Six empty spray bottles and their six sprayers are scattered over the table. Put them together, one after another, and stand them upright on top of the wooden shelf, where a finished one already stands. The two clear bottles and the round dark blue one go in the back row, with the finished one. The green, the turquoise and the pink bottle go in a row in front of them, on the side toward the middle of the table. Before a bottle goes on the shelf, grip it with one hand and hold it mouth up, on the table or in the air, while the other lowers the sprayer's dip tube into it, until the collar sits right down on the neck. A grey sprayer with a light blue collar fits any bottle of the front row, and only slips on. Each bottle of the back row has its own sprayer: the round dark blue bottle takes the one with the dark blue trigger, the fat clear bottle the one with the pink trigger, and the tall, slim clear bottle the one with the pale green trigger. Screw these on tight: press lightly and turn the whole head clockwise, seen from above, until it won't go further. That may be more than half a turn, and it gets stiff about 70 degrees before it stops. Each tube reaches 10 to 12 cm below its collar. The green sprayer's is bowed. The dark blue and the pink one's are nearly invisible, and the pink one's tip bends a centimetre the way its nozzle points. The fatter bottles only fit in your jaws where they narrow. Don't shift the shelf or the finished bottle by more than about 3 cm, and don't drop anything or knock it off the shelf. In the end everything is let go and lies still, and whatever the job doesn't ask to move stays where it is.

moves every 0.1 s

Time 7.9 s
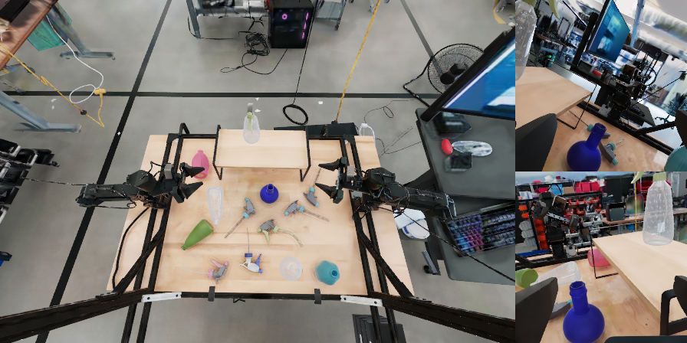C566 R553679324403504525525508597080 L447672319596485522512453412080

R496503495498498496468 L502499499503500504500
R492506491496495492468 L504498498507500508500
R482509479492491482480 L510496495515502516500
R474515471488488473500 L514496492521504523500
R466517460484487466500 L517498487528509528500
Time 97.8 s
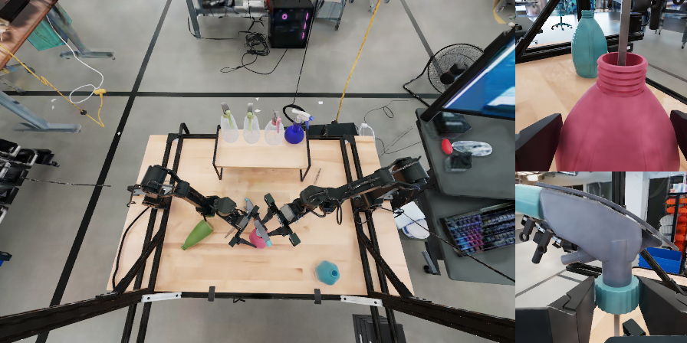C566 R498667268415503447447501585027 L501708268581519445444497417072

R500521500
R500524499502501500490
R500525498504501500490
R500526497506500500490
R500527496508500500490
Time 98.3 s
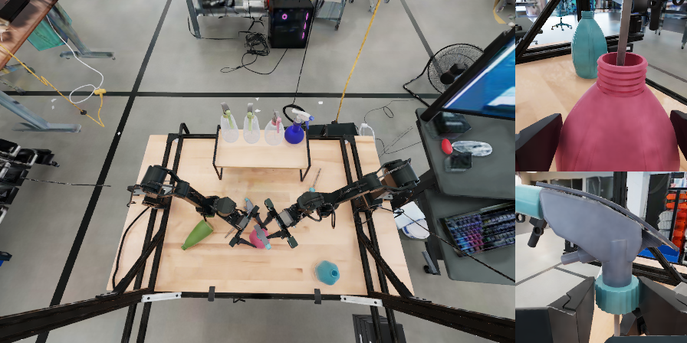C566 R498680267415507448448496585027 L501708268581518445444497417072

R499527497509500500490
R500527498509500500490
R500524500509500500490
R500521500508500499490
R500514501505500500490
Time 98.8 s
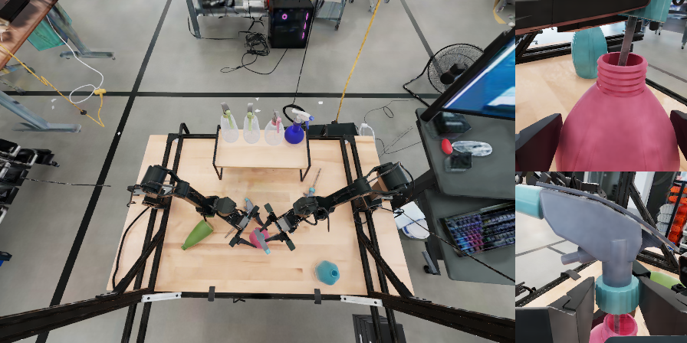C566 R498691266415514449447484583027 L501708268581519445444497417072

R500509501503501500490
R500503500
hold
hold
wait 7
R500505500
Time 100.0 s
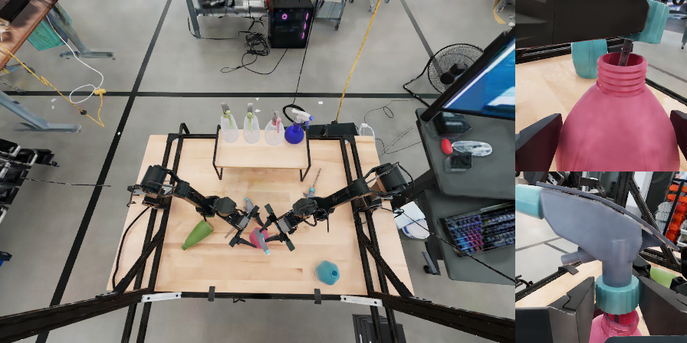C566 R498693266415515450448482584027 L501708268581519445444497417072

R500509500
R500511500
R500509500
R501504503
R503503507
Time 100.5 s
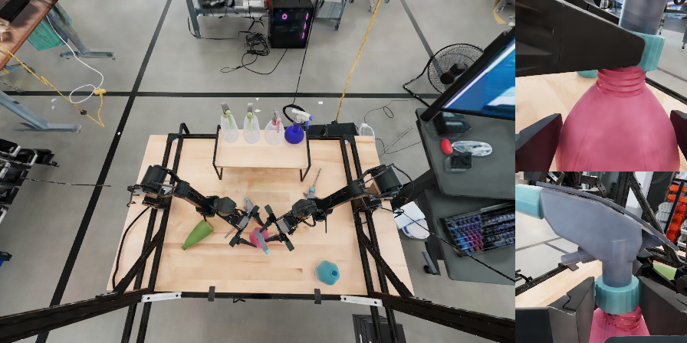C566 R498696267415514450448482583027 L501708268582519445445497417072

R500502507
R496502506
R499502503
R504502501
R502502501498500499490
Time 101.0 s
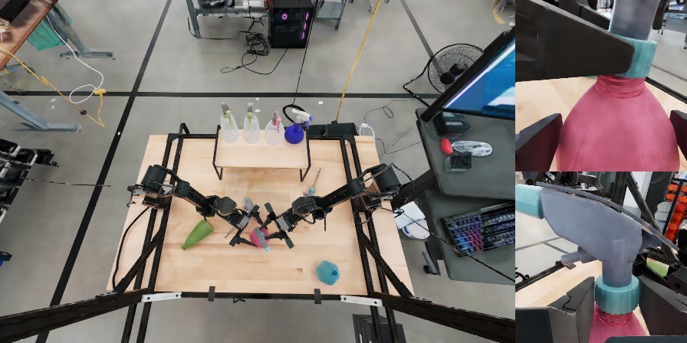C566 R498696269415514450448482584027 L501708268582519446445497416072

R499502501496499500490
R499504501490499500490
R501504500485500500490
R501506500486500499490
R501508498489500499490
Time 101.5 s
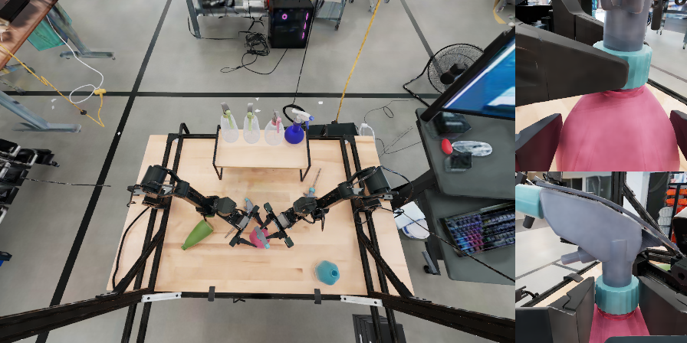C566 R498698269415505448448498585027 L501708268581519445445497417072

R501507499494500499490
R501503500
hold
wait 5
R500500500500500500514
R500500499500500500514
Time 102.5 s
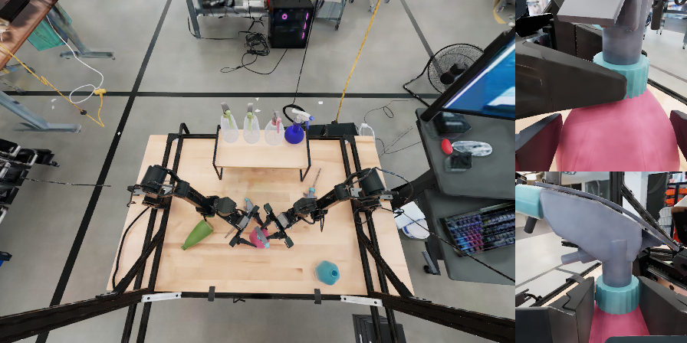C566 R498699268415503448448502585033 L501708268581519445445497417072

R501500500500500500512
R501498502
R508499505
R514499508
R522499514502501499500 L501497503500498500490
